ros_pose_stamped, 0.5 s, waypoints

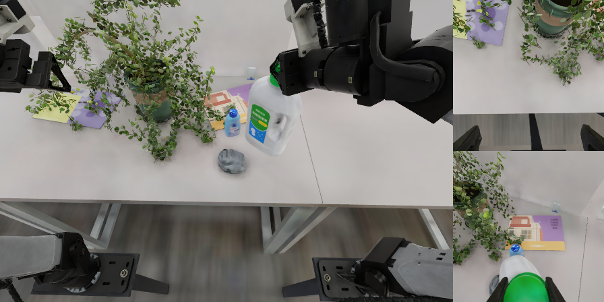R 324 -104 324, 80 33 -50, 38 -92 1, 34. L 272 352 311, 44 -2 -90, 1 -100 2, 93. Camera -47 -2 566, 58 1 -82, 2 -100 0
right_pose: {position: {x: 0.3242, y: -0.1040, z: 0.3245}, orientation: {x: -0.850, y: -0.172, z: -0.489, w: 0.094}}
right_gripper: {position: 0.0343}
left_pose: {position: {x: 0.2723, y: 0.3515, z: 0.3110}, orientation: {x: 0.975, y: 0.006, z: 0.224, w: 0.010}}
left_gripper: {position: 0.0932}

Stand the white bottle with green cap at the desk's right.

right_pose: {position: {x: 0.3674, y: -0.3061, z: 0.2850}, orientation: {x: -0.873, y: 0.014, z: -0.487, w: -0.011}}
right_gripper: {position: 0.0000}
